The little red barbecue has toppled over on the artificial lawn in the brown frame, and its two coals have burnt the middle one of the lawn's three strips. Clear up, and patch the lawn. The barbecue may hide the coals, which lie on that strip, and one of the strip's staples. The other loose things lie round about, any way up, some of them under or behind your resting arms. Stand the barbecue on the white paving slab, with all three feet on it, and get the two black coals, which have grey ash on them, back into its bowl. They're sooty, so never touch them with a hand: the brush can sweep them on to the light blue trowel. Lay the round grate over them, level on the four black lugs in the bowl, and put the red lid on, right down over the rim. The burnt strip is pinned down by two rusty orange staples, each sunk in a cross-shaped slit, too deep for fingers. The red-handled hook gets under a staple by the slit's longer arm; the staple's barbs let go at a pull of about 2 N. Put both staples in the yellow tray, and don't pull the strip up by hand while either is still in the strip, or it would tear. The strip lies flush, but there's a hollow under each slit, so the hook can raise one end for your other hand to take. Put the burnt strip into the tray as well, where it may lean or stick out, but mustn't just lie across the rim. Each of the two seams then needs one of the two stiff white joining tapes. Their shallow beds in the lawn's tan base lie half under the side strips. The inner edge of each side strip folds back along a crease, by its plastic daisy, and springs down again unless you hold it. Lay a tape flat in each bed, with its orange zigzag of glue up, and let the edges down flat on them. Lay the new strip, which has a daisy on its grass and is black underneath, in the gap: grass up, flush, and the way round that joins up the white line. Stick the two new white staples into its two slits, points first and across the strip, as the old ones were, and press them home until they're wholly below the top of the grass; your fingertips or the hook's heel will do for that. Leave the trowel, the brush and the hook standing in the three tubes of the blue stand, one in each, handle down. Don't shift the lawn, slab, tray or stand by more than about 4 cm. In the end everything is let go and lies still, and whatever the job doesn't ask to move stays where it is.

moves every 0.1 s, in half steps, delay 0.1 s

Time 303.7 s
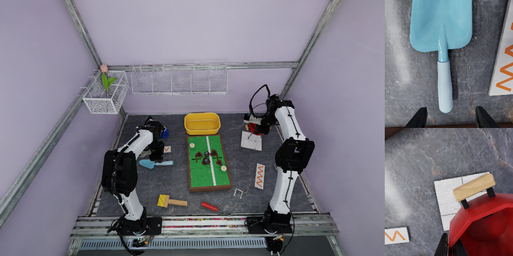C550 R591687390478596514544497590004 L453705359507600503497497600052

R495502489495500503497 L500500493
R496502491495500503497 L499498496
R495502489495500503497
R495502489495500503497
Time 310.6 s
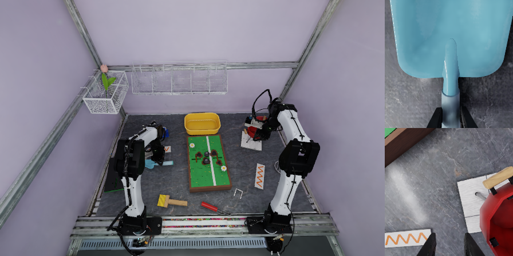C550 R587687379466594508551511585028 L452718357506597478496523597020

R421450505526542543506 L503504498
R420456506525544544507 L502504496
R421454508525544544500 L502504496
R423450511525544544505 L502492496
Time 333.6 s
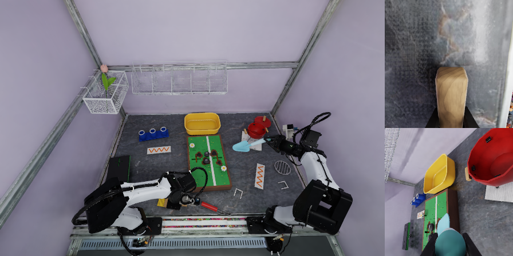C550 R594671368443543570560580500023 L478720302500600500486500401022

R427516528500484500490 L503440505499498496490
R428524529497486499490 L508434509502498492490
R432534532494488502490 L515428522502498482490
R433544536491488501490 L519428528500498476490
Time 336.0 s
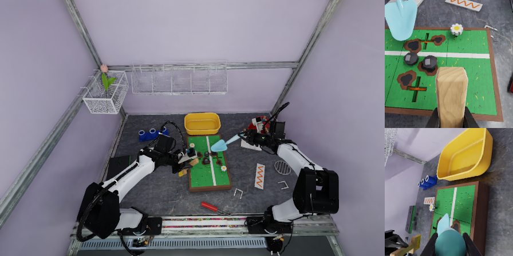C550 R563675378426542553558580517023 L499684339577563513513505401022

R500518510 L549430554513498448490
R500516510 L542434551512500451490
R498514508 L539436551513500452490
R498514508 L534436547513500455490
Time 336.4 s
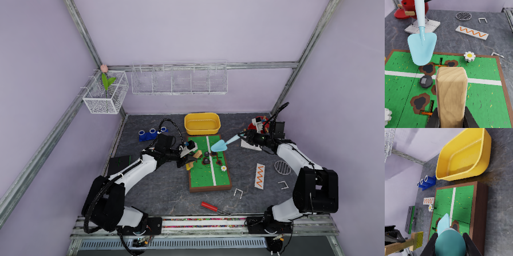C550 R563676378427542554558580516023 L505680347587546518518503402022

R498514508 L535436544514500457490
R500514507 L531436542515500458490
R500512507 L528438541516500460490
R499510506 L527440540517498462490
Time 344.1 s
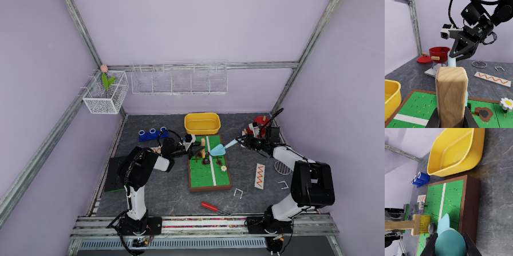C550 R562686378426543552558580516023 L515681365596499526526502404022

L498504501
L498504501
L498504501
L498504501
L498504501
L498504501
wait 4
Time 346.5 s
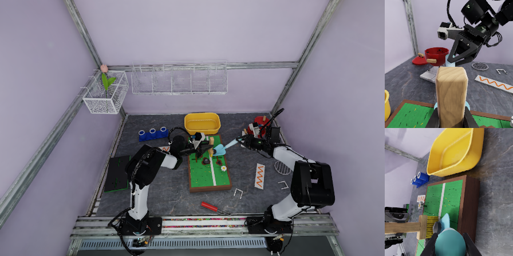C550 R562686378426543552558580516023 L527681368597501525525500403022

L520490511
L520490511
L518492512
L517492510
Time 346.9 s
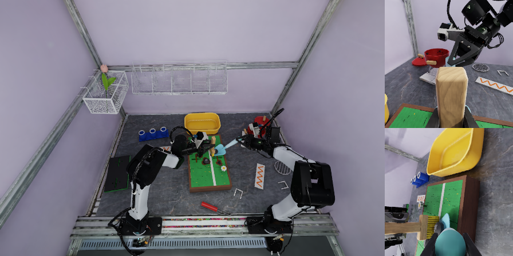C550 R562686378426543552558580516023 L529681368597501525525500403022

L514492510
L510494508
L510494508
L509494506
L509494506
L509494506
L509494506
L509494506
L507494507
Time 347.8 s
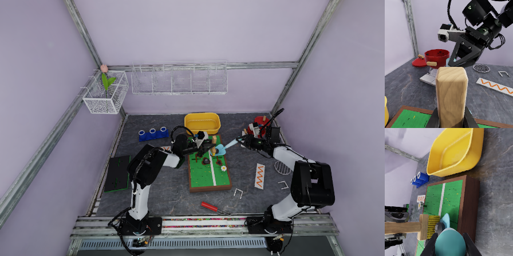C550 R562686378426543552558580516023 L530680369597500525525501403022

L503496505
hold
hold
hold
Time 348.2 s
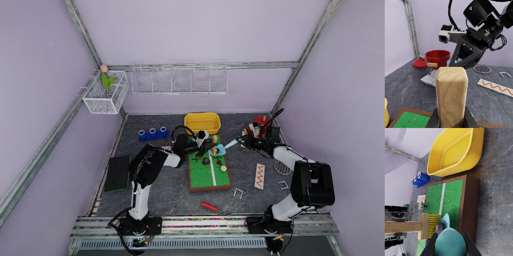C550 R562686378426543552558580515023 L531680369597500526526501403022

L492492498
L483486497
L477470494
L471452489
L465432488
L461414485
R501494502499500503490 L462424475504502495490
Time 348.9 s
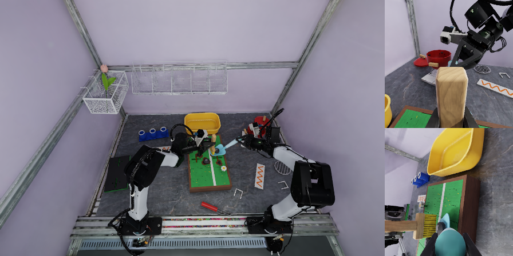C550 R562686378426543552558580515023 L529676369596501527527500404022

R501488502497500507490 L461446464
R499480491497500509490 L459476453
R499474481498500508490 L459490446
R501474466499500503490 L457490444
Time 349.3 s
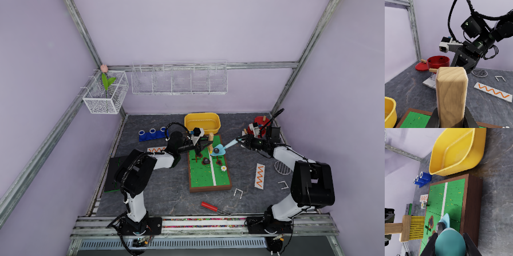C550 R562686378425542551555582514023 L524671365596501527527500404022

R498472451502500499490 L457484444
R498476443503500493490 L457476444507502496490
R499482445502500492490 L456472445510502493490
R500500461502502492490 L462476451510502493490
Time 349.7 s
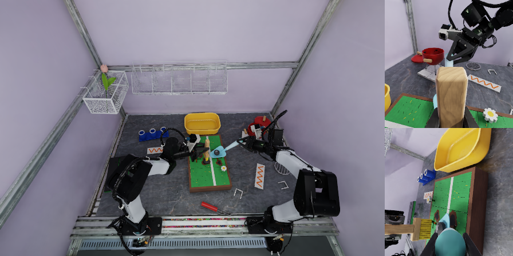C550 R561682371424541551555582515023 L519674357596504527527497404022

R502516474500502493490 L468486459510502493490
R505528487500502493490 L476496472510502493490
R507526496502504492490 L482500481510502493490
R507518503504502492490 L488502489512502492490
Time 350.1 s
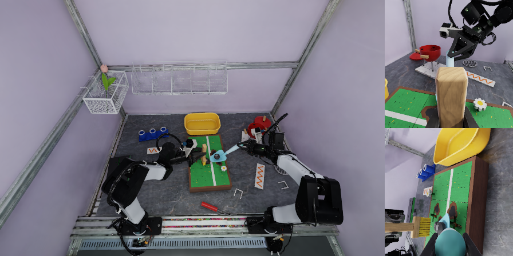C550 R561684367425542550555582514023 L515676352596504527527497404022

R506514505505502494490 L490510492508502494490
R506512508505502494490 L490512492507502496490
R504512507504502495490 L490508492505502497490
R505510504502502496490 L490502492507502496490
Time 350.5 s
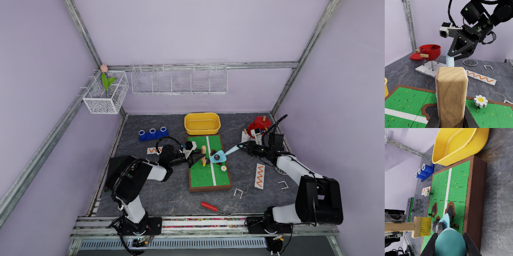C550 R561685366425542551556581515023 L515679352596502527527499404022

R505508504502504496490 L490506492505502497490
R505508504501502494490 L490508492505502497490
R505508504 L490508492505502497490
R506506505 L490506492505502497490
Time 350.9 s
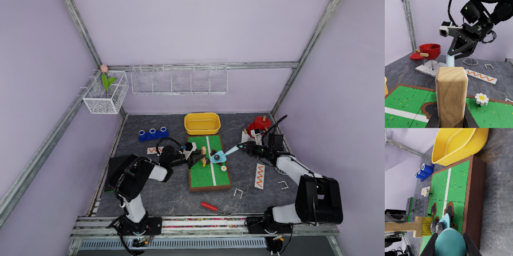C550 R561685366425542551556581515023 L515681352596502527527499404022

R505506504 L489502491505502497490
R505506504 L489496491505502497490
R505506504 L490494492505502497490
R506506505 L490494492
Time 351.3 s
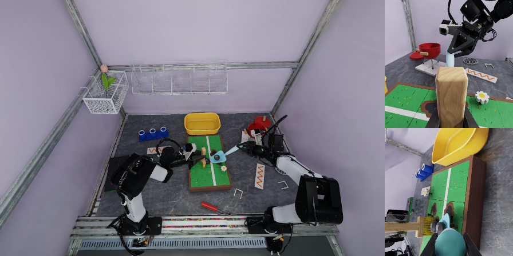C550 R561685366425542551556581516023 L515682352596501527527500404022

R505506504 L490494492
R505506504 L490496492
R505504504 L490496492
R505504504 L490496492
R505504504 L490496492
R502504503 L490496492
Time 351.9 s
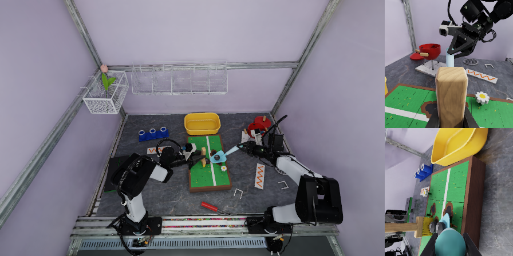C550 R561686367425542551557581516023 L515682352596501527527500404022

R502504503 L491496494
R505504504 L495494496
R505504504 L498494497
R505504504 L499496498
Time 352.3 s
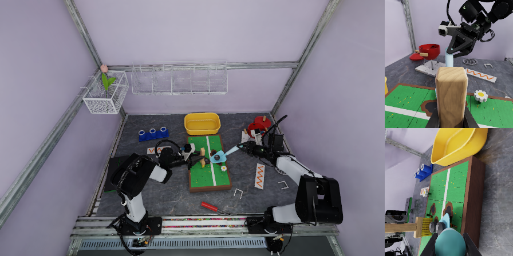C550 R561686367425542551557581516023 L514682351597500526526501403022

R502504503 L499496498
R502504503
R502504503
R505504504
R505504504
R504504502
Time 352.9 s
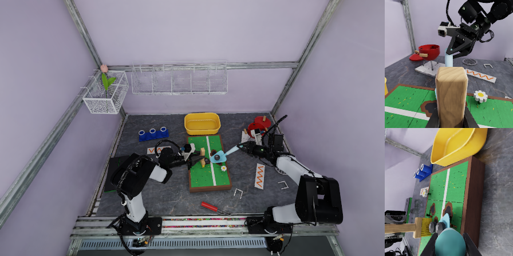C550 R561686367426543552557581516023 L514682351597500526526501403022

R502502503
hold
R502504503 L500496500
R502506503
R502506503
R502504503 L500496500
R502504503
R501502502
R502502503
R501502502
hold
R501502502
R501502502
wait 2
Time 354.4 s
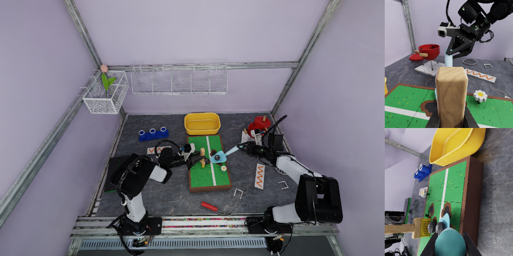C550 R562687367426543552557580515023 L514682351597500526526501403022

L509496503
R498500501498500501490 L519496507
L531496510
L541496514
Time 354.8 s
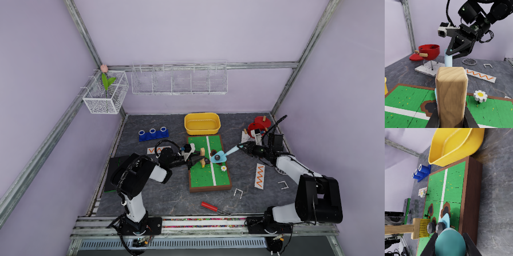C550 R562687367426544552558580515023 L514682351597500526526501403022

L547502516
L550514520494498502490
L546522522491498504490
L545526520489496505490
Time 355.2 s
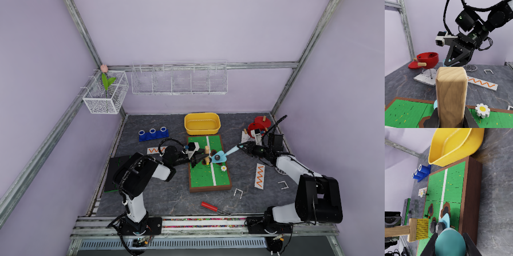C550 R562687367427544552558580514023 L520678352597496524524505403022

L536528517489496505490
L532530515490496507490
L528528517490496507490
L528524517492498506490
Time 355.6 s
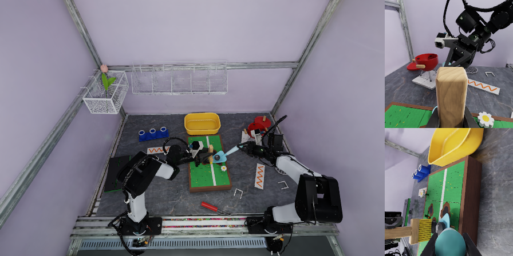C550 R562687367426544552558581514023 L525677353597496525525504403022

L529524514492498506490
L523526513492498506490
L522526511492498506490
L522526511492498506490
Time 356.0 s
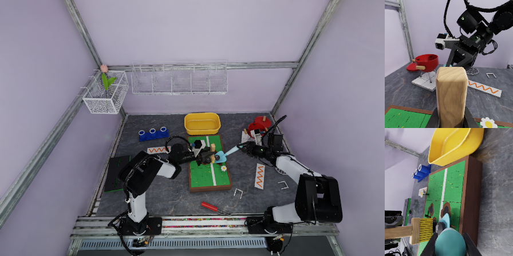C550 R562687367426544552557581514023 L527677354597496525525503403022

L521526510493498504490
L518526509493498504490
L516526509493498504490
L513524508493498504490
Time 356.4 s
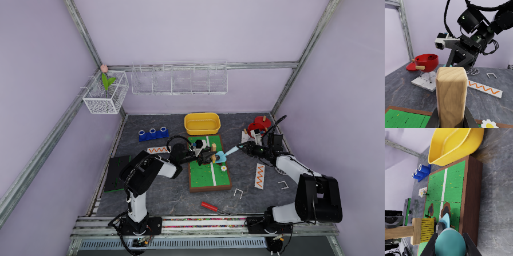C550 R562687367426544552557581514023 L528677355597497525525503403022

L513522508493498504490
L513522508493498504490
L514522507493500504490
L514522507493500504490
L513522505493500504490
L513522505493500504490
L513524505493500504490
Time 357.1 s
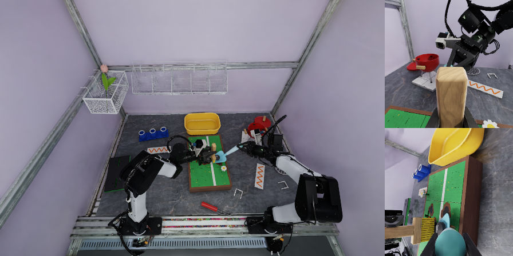C550 R562687367426544552558581514023 L528677355597497525526503403022

L513524505493500504490
L513524505493500504490
L513522505493500504490
L511512505495500503490
L507500503
L501482502500500500490
L497466499
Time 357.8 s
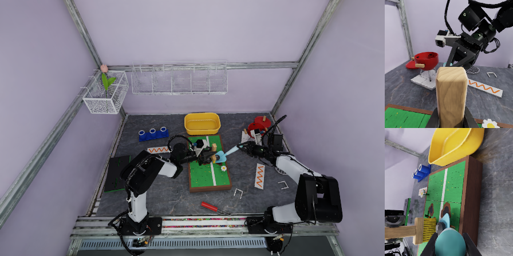C550 R562687367426544552558581514023 L529678355597498525525501403022

L485458496
L473458492
L459474489
L449496486497500502490
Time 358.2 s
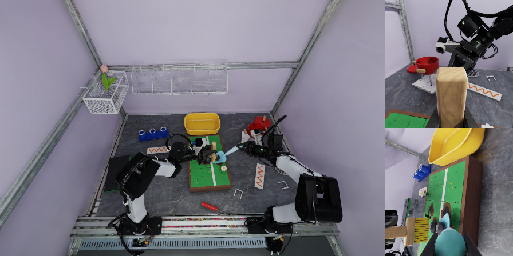C550 R562687367426544551557581514023 L527673355597496525526503403022

L447508483493500504490
L450506480495502506490
L456504481
L462506483
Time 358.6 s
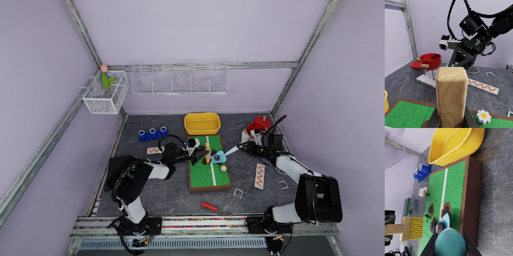C550 R562687367426544551557581514023 L519673353596498527527502404022

L475520485
L485528488
L494528492
L497530495
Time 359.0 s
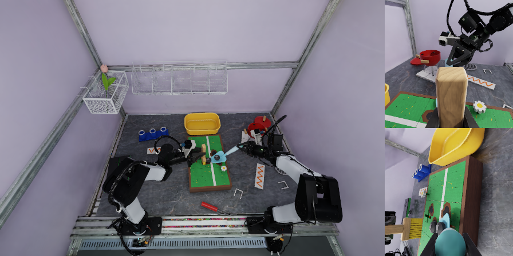C550 R562687367426544551557581514023 L515674352596499526526500403022

L496530498
L496530498
L497524499
L497528499
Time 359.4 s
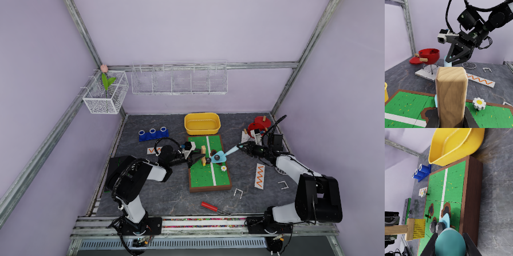C550 R562687367426544551557581514023 L515677351597499526526501403022

L497526499
L496524498
L496524498
L496522498
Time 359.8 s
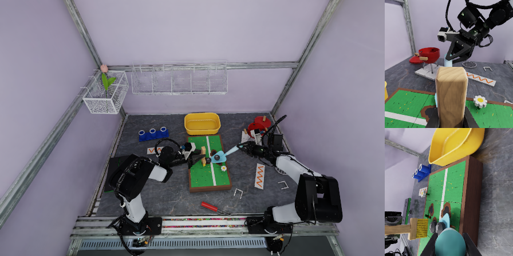C550 R562687367426544551557581514023 L515679351597499526526501403022

L496520498
L496516498
L497514499
L497514499
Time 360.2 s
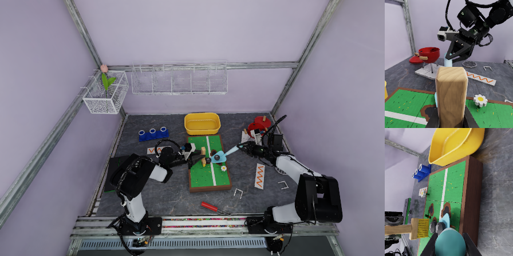C550 R562687367426544551557581514023 L515680351597498526526501403022

L497516499
L497516499
L497516499
L497516499
L497516499
L497514499
L497508499
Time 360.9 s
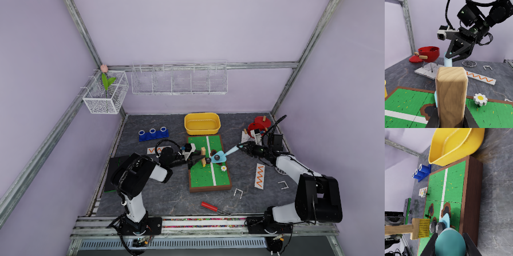C550 R562687367426544551557581514023 L515681351597499526526501403022

L497504499
hold
hold
hold
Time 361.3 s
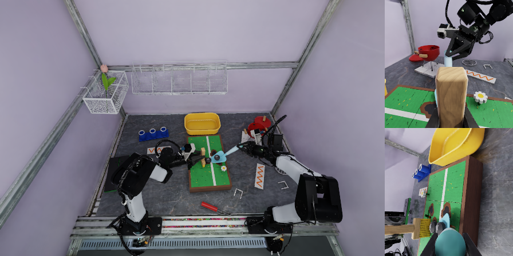C550 R562687367426544551557581514023 L514682351597499526526501403022

hold
R500502500 L506500501
R500504500 L509500503
R500506500 L515500504
R500508500 L519498507
R500508500 L520496508
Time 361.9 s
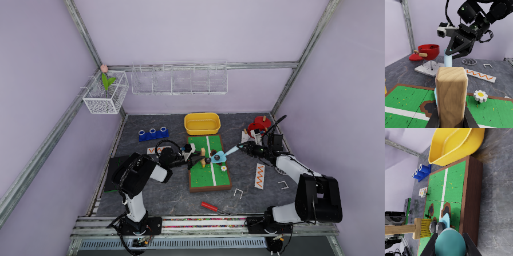C550 R562687367426544551557581514023 L514682351597500525525501403022

R500508500 L522496507
R500508500 L519496507
R500508500 L514496507
R500508500 L512496507
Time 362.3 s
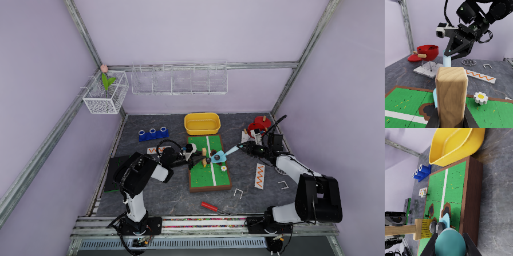C550 R562687367426543552557581515023 L516682351597499525525501403022

R501510497 L512496507
R501510497 L512496507
R501512497 L509498506
R499512496 L506498505
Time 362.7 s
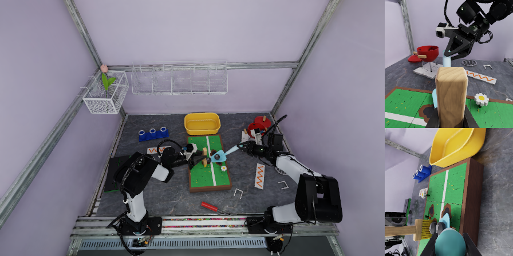C550 R562686368426543552558580515023 L517682352597499525525501403022

R499512496 L505498504
R499512496 L507498503
R499512496 L507498503
R499512496 L507498503
R499512496 L507498503
R499512496 L507498503
R498508497 L505498504
R499506498 L502498503
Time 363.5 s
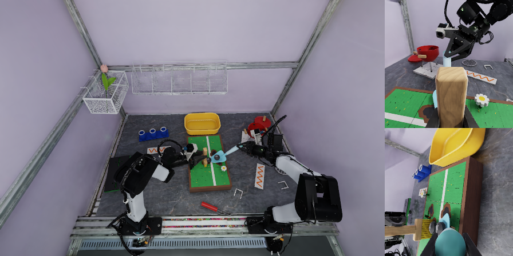C550 R562687367426543552557581515023 L517682352597499525525501403022

R501506497
R502506499
R501506497
R501506497
R502506499
R502504499
R501504497
R501504497
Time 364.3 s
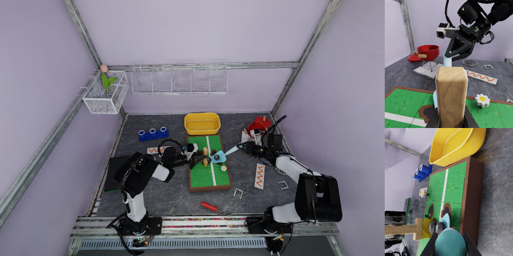C550 R561687367426543552557581515023 L517682352597500525525501403022

R501506497
R498504497 L503498501
R495504496
R493504497 L506498501
R489504495 L506500501
R487504495 L506500501
R488502496 L504502502
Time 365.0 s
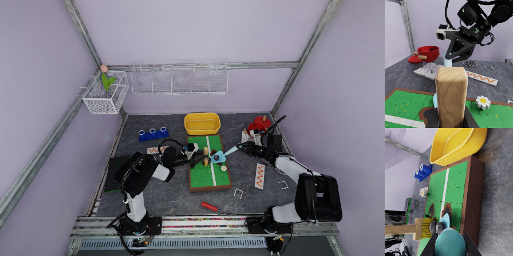C550 R561687367425542551557581516023 L518682352597499525525501403022

R489502495 L504504499
R489502495 L504504499
R492500496 L506506501
R492500496 L506506501
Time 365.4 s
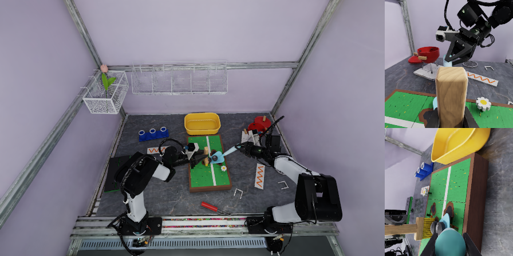C550 R559687367424542550556582516023 L519681353597499525525502403022

R492500496499504496490 L506506501
R492498496499504496490 L506506501
R495498496499504496490 L507504503
R498498497499506496490 L507502503
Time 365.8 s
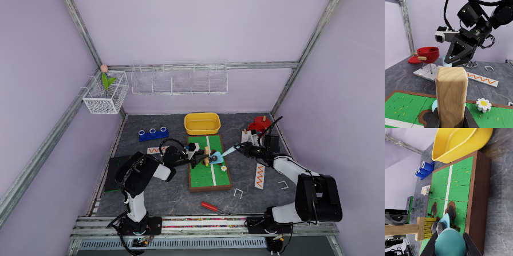C550 R557687366424542550556582516023 L519681353597499525525502403022

R501500497499506496490 L509500503
R502500499499506496490 L512498504
L515498504
L518498505
